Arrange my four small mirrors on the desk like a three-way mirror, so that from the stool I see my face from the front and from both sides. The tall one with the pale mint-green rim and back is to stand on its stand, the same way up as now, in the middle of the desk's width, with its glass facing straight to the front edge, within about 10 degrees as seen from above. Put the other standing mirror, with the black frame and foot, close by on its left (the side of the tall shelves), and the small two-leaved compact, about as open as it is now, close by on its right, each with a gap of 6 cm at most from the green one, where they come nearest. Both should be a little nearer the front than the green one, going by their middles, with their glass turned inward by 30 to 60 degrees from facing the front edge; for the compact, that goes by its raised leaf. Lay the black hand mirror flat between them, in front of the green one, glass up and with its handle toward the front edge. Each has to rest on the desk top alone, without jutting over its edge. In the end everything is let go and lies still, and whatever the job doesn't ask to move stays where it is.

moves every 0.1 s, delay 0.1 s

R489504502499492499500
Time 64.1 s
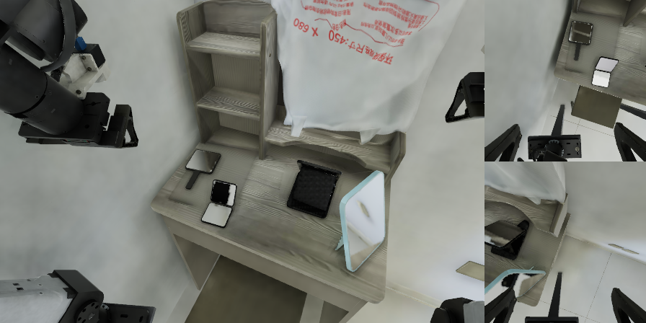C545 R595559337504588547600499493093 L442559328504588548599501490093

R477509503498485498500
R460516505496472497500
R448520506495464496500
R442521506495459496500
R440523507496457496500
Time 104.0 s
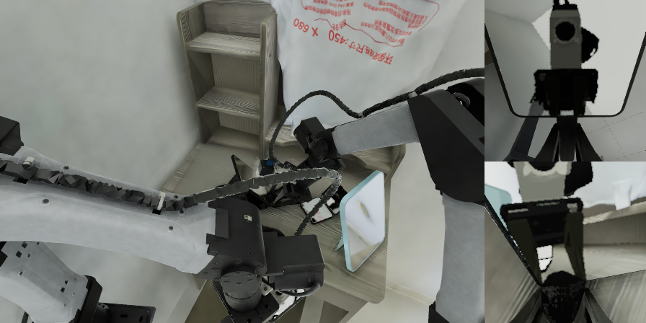C545 R513631350436577496493500600040 L496621283501600500557500418017

R500483500
R500476500
R500470500
R499472500
R498474501503500503490
R497476503504500503490
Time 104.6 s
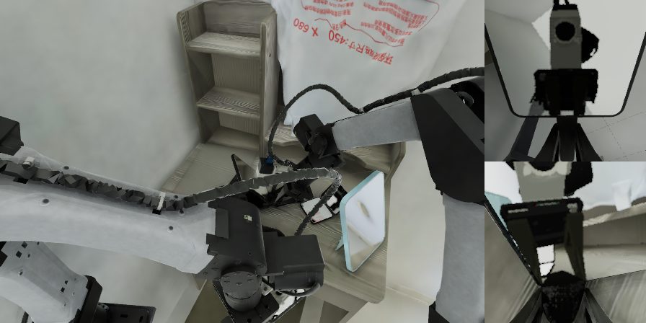C545 R514630349439579493493504600040 L496621283501600500557500418017

R497476504505500504490
R496477504505500504490
R496477504505500504490
R496479504505499504490
R496486503503499503490
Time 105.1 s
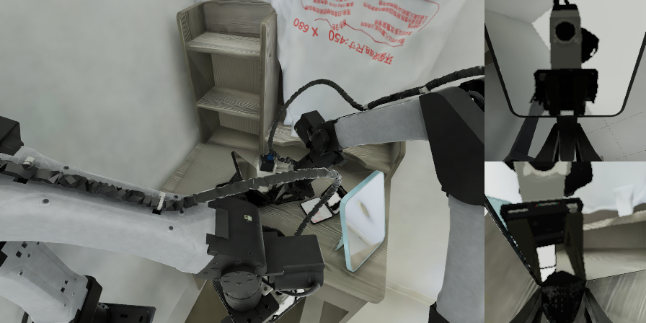C545 R514626350438578495494502600040 L496621283501600500557500418017

R497495501
R498500499
R499501498
R499501498
R499501498
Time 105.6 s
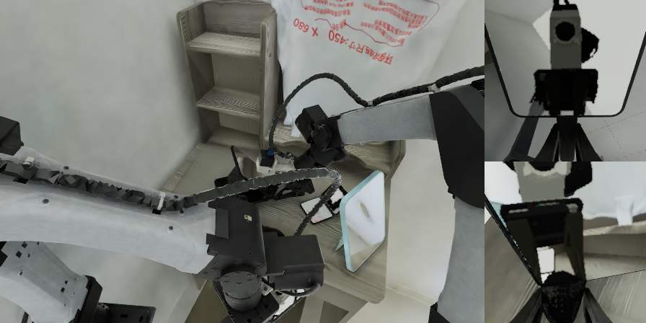C545 R514623351437578497494499600040 L496621283501600500557500418017

hold
hold
R500502499
R500502499
R500502500
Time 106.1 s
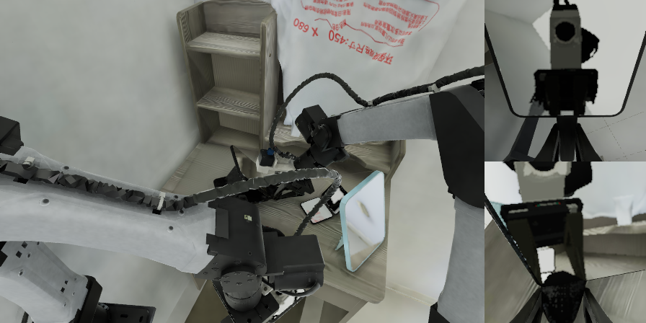C545 R513623350436577496494500600040 L496621283501600500557500418017

R500502500
R495502501500506500490
R489502502500512500490
R480502504500522500490
R475498509501530500490
R471493517503537500490
R470490525505542501490
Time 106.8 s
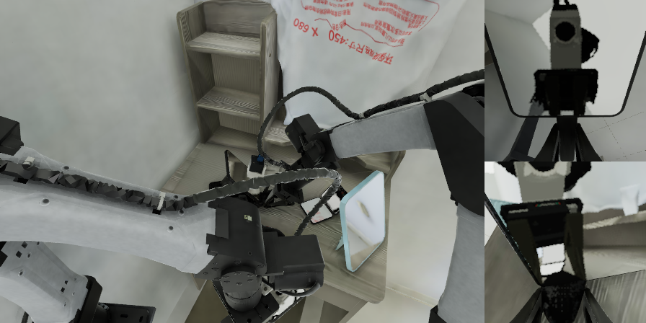C545 R505626346438578503512505599040 L496621283501600500557500418017

R470489529505546501490
R471489531505548501490
R472488533506550502490
R473488534507552502490
R472488537507553502490
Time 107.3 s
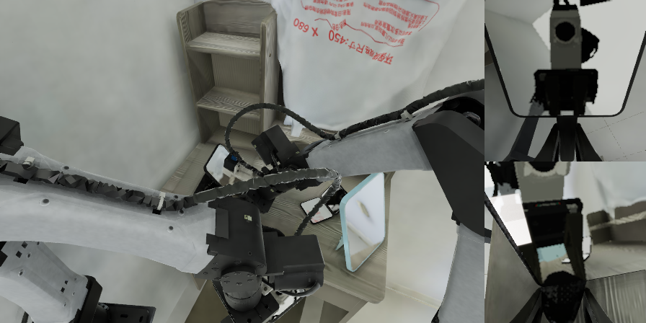C545 R492626347448581528553505584040 L496621283501600500557500418017

R471489539508554502490
R475491537507553502490
R482494533507553501490
R490497529506548500490
R495499526507545498490
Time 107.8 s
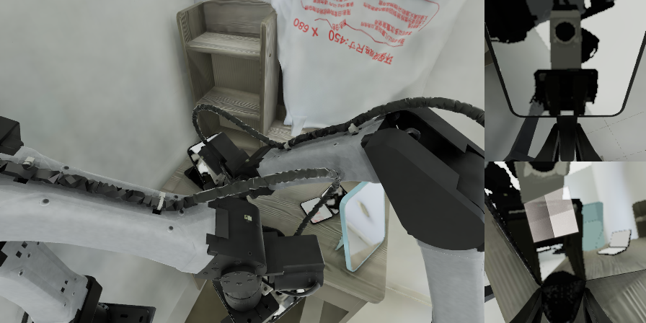C545 R476624352464580548584506553040 L496621283501600500557500418017

R502503523507538497490
R505506522507533497490
R511512519508525496490
R514516518509518496490
R515516516509514496490
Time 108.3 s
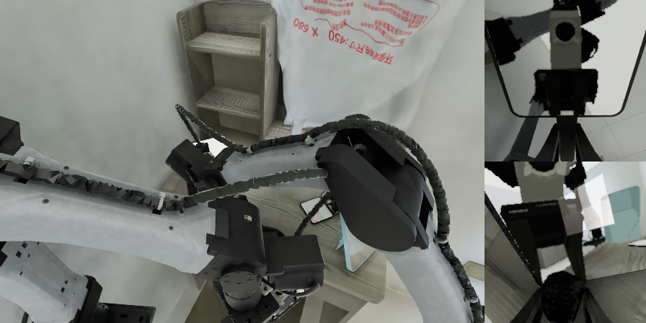C545 R471627355481581555597506524040 L496621283501600500557500418017

R514517514508511496490
R514516513508510495490
R514515512507509495490
R515514511506508494490
R515514510506508494490
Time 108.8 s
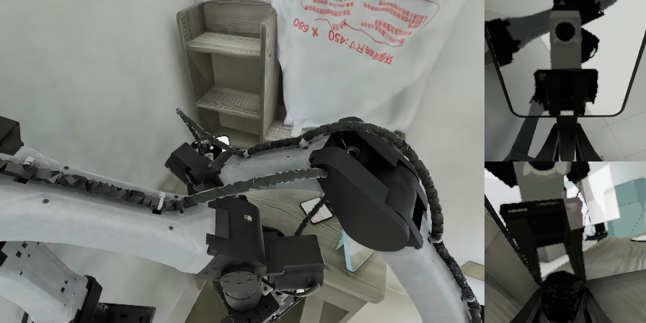C545 R471628356482580557597507522040 L496621283501600500557500418017

R515514510506508494490
R515513510506508494490
R515512508505507495490
R513508506504506495490
R511506504503504496490
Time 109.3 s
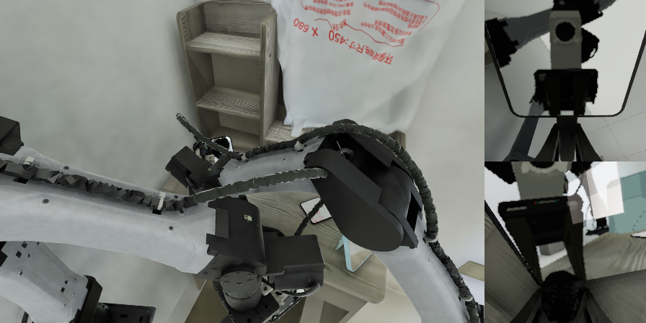C545 R472630358485578561598504518040 L496621283501600500557500418017

R508505503501503497490
R505504501
R502503499
R501502498
R501502498
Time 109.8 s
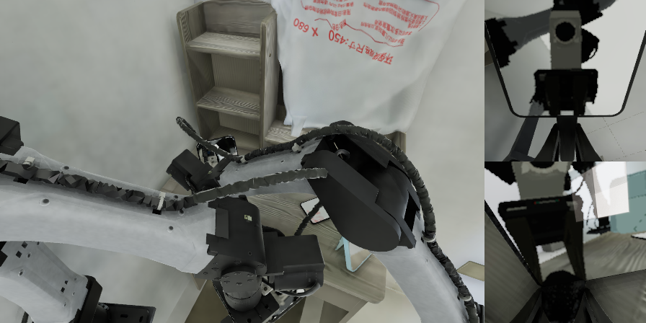C545 R474631358489576564599501515040 L496621283500600500557500418017

R501502498
R500502498
R501502498
R501502498
R501502498
R500502498
R500502499
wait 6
R500501499500499500521
R500500499500499500521
R500500499500500500519
hold
R502491494
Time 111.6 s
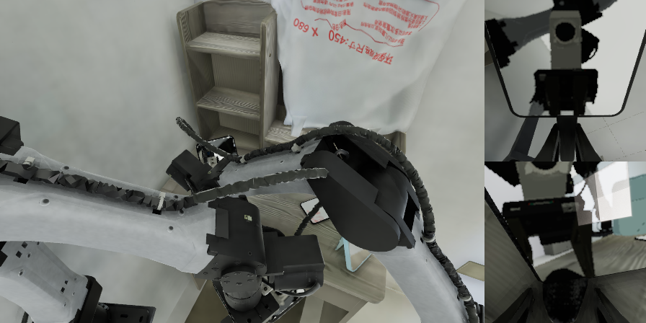C545 R474632358489577562599502516059 L496621283500600500557500418017

R503484488
R509478485500499499500
R513472482499498498500
R530468487495494495500
R543463494492491493500
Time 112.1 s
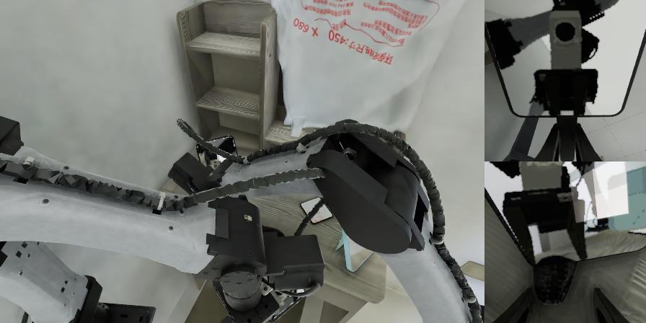C545 R478632354492580559599498516059 L496621283500600500557500418017

R558460500488487491488
R568457508486486492488
R571457509485485494486 L502501512500495500490
R570460504484483496493 L503502523500491499490
R567464500484483499500 L507503542500484499490
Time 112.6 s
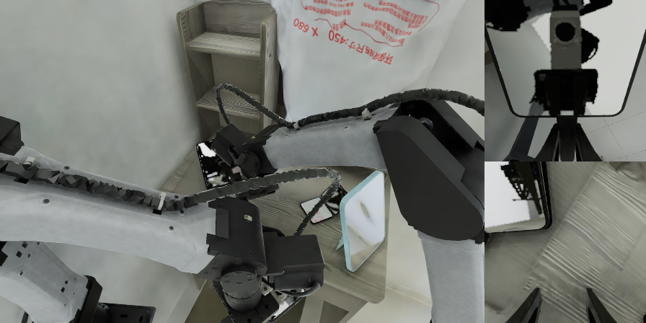C545 R504625354499592539596491525043 L495621284500600500558500418017

R567466499483484501500 L510503556501479498490
R566467499485485504500 L515503563501478497490
R565466499486487507500 L517502565501478497490
R556465499490488510500 L518502567502479496490
R547464500493490512500 L517502568502480497490
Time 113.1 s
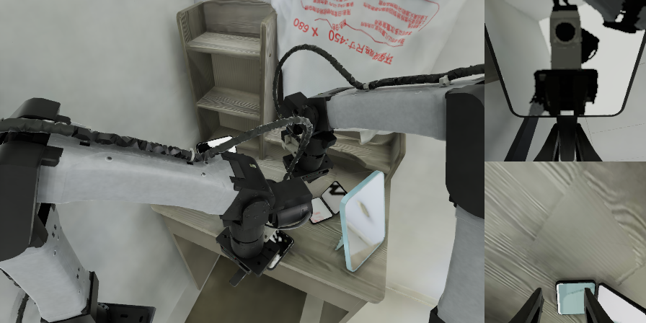C545 R535620355496599512594500534041 L498624306499600499578501437017

R530465502498490511500 L514503564502482497490
R518467504502491510500 L513503560502484498490
R506470504505492508500 L508507544501488498490
R499473505507493506500 L506510532501492499490
R496473507508494504500 L503514517501495499490
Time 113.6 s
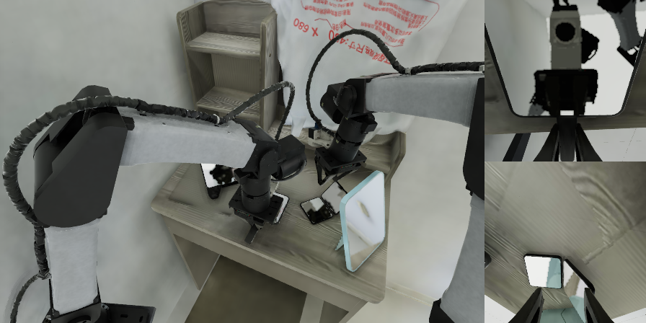C545 R548618353487599498593512536041 L502627328501600501590500456017

R496473509509496504500 L505516511501497499490
R497473510510497503500 L505515508502498498490
R497475510510497503500 L504514507502498498490
R498477510509498502500 L501510506
R498484508507498502500 L500508505
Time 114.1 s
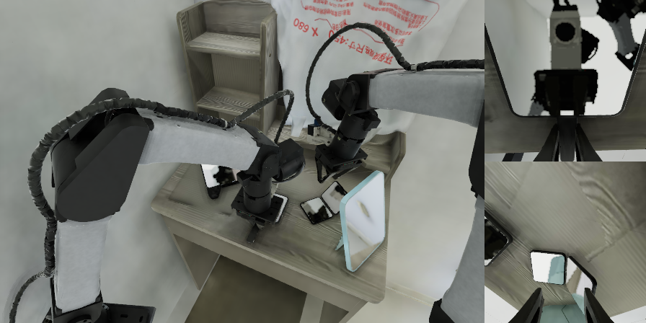C545 R547614354485599501591513539041 L503631331501600501590499457017

R499494505503499501500 L499506504
R501502501 L498505504
R501503501 L497505503
R501503501 L497505503
R500503501 L497504503
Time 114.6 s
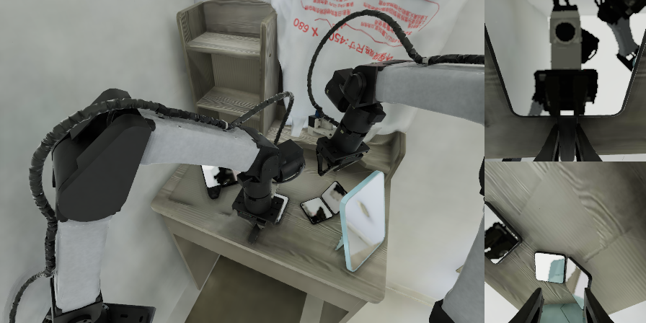C545 R547610355484598506590513541041 L504632331502600501590499457017

R500503500 L499503503
R500503500 L500501502
R500503499
R500503499
R500503499
R500503499
R500503499 L500500500500500500530
R500503499 L500499500500500500530
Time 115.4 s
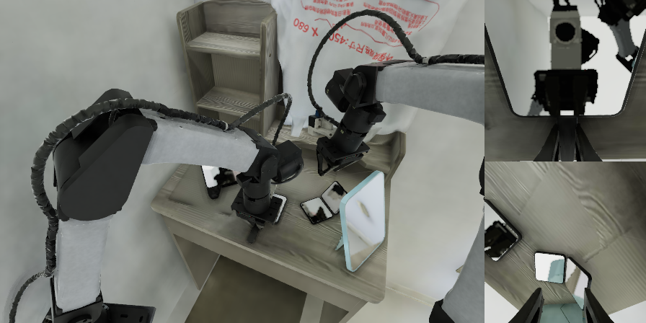C545 R547610355484598506590513541041 L503633332502600502591499459019

R500503499 L500499500500500500524
R500503499
R500503499 L499490499
R500503499 L498481498
R500502499 L501470497500501499500
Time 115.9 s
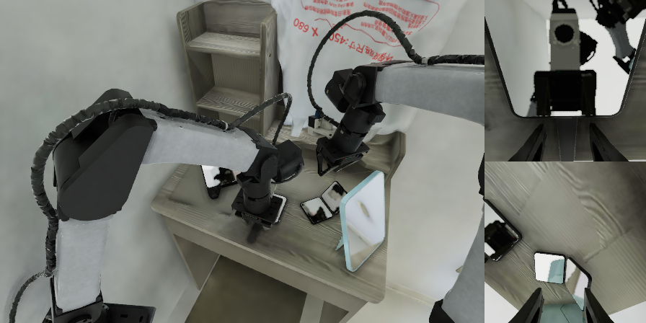C545 R547610355484598505590513541041 L503633332501600502591500459045

L505461497502502496500
L517450491508505488500
L528442483513509480500
L538438476518512473500
L544440472519514469500
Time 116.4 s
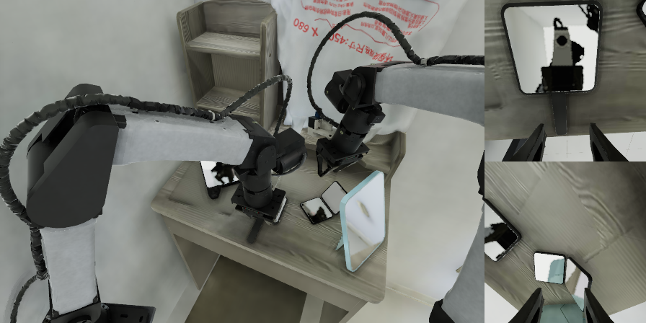C545 R547611355484599505590513541041 L507619328513599510588493453045

L547444475519513467495
L550444479519512464495
L552442480518511462500
L553438479518511461500
L551439482516510462500
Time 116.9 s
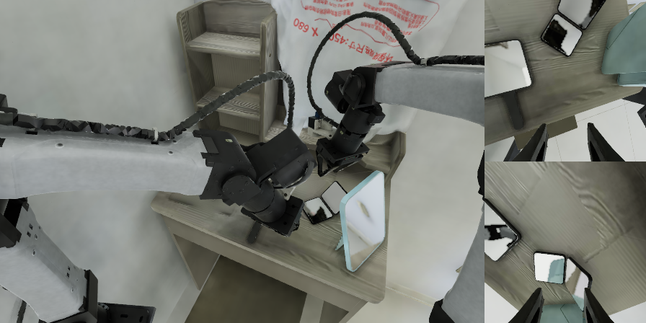C545 R547611355484599505590513541041 L520606318545587522575477438041

L548442484514508464500
L541453491511506471500
L535462495509505477500
L526468498507503483500
L517476498505503488500
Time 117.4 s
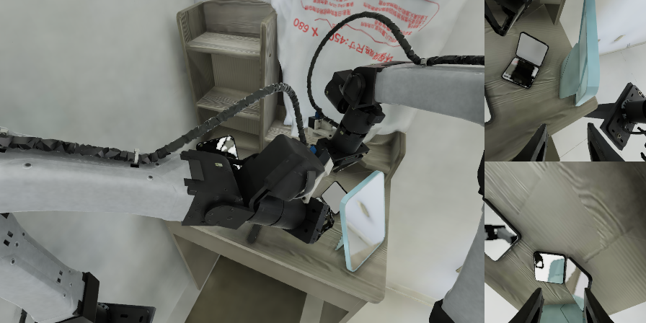C545 R547611355484599505590513541041 L533595314569567527562464430041

L511483496504503492500
L509487496503503494500
L507488495503503495500
L507489495503503495500
L506490496503503496500
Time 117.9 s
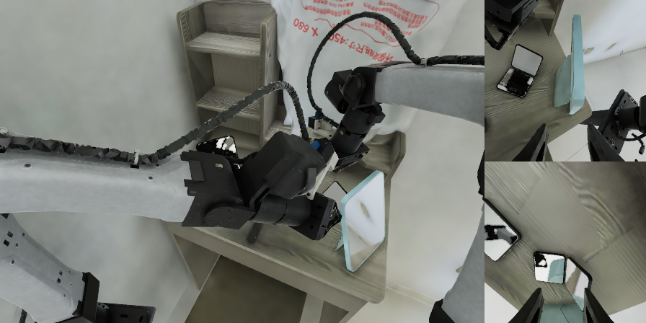C545 R547611355484599505590513541041 L535593314573562528560462429041

L503492498502502497500
L501494499
L500496499
L500497499
L499497499
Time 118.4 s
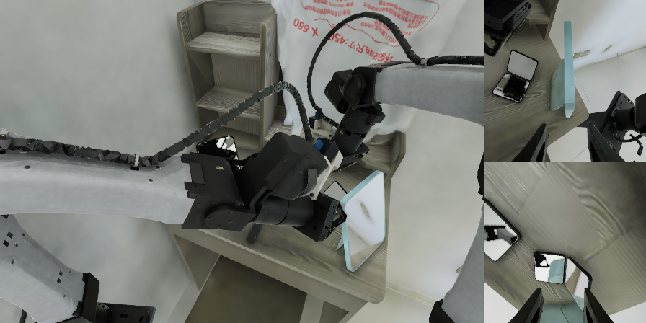C545 R547611355484599505590513541041 L537591313575560528557463427041

L499497499
L499497499
L500497499
L500498499
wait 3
L511508503
L522516506
L529522509
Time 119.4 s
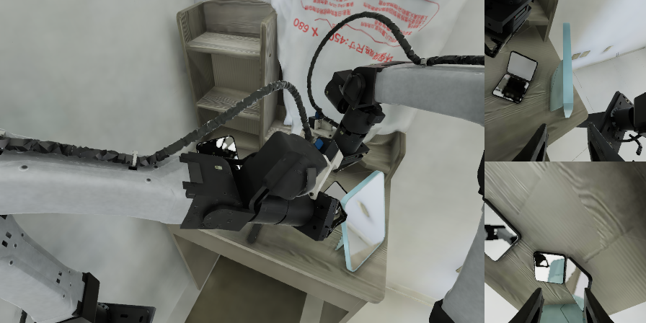C545 R547611355484599505590513541041 L537591313575559528557462427041

L533525511
L529516510
L526507510501499497500
L519500509501499497500
L513499507
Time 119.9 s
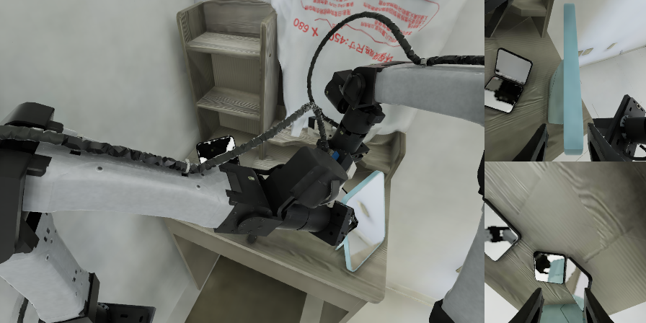C545 R547611355484599505590513541041 L545600315574561528558463427041

L509500505
L508501505
L508501505
L508501505
L506502504
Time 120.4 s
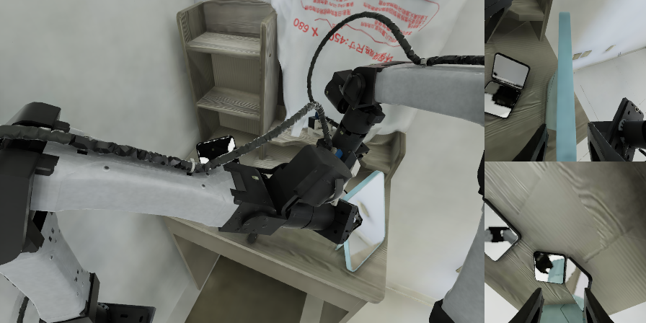C545 R547611355484599505590513541041 L547599316575560528557463427041

L503503502
L501502501
hold
hold
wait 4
L500500501500500500460
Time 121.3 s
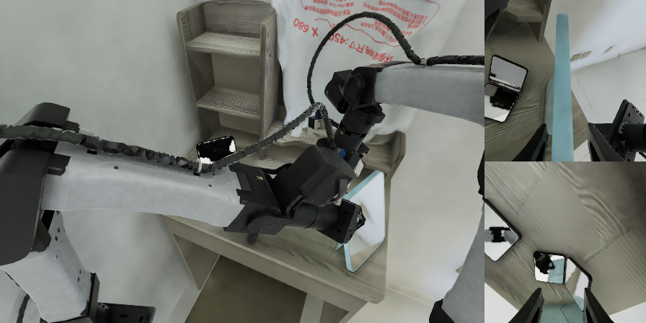C545 R547611355484599505590513541041 L548599316575560528557462427041

L500500500500500500460
L500500501500500500481
L500499500500500499492
L500499500500500500492
L500499500500500500492
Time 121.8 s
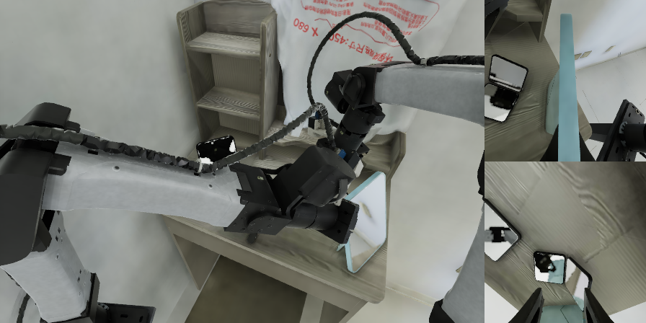C545 R547611355484599505590513541041 L548600316575560528557463427009

L500492500
L499484500
L499477500
L499471500
L500472501
L501474501501500496492
L502475501502500494492
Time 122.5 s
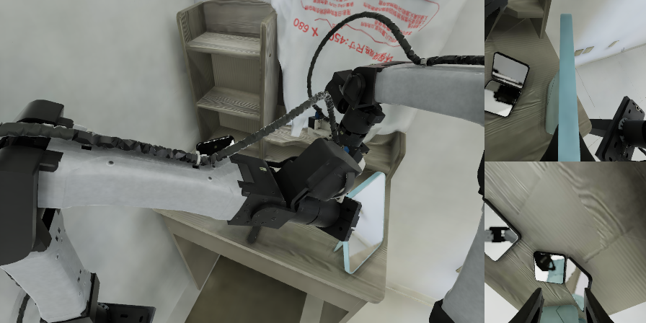C545 R547611355484599505590513541041 L547598316572564527559464427009

L502476501502500494492
L502476501502500494492
L502475502502500494492
L502476501502500494492
L503477501502500494492
L503481501502500494492
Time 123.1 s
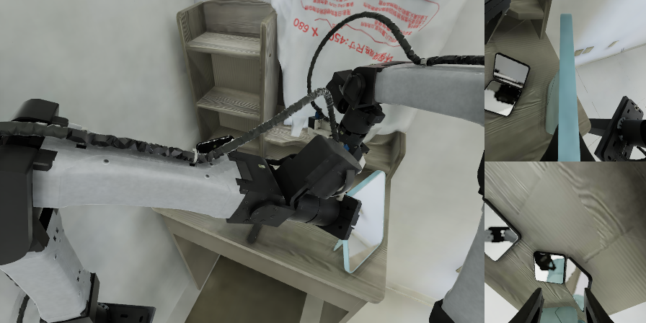C545 R547611355484599505590513541041 L547596316573563527558464427009

L503488501501500496492
L503496501
L502500501
L502501501
L502501501
